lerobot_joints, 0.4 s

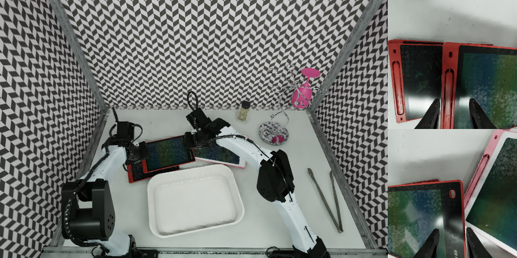R joints 42 138 128 -49 -5 33, 432 99 99, 32 40 -86, 23 -91 -34, 33. L joints 2 91 63 -35 8 -20, 375 292 97, 43 -15 -89, 29 -91 29, 34. Camera -120 75 882, 63 0 -77, 1 -100 0
{"right_j1.pos": 41.6, "right_j2.pos": 138.2, "right_j3.pos": 128.3, "right_j4.pos": -49.1, "right_j5.pos": -4.5, "right_j6.pos": 33.1, "right_grip.pos": 36, "left_j1.pos": 2.3, "left_j2.pos": 90.9, "left_j3.pos": 62.7, "left_j4.pos": -35.2, "left_j5.pos": 8.4, "left_j6.pos": -20.1, "left_grip.pos": 37}

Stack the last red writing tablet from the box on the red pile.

{"right_j1.pos": 48.0, "right_j2.pos": 143.7, "right_j3.pos": 129.9, "right_j4.pos": -38.5, "right_j5.pos": -5.4, "right_j6.pos": 36.4, "right_grip.pos": 36, "left_j1.pos": 9.6, "left_j2.pos": 90.2, "left_j3.pos": 53.8, "left_j4.pos": -23.2, "left_j5.pos": 16.0, "left_j6.pos": -12.1, "left_grip.pos": 36}
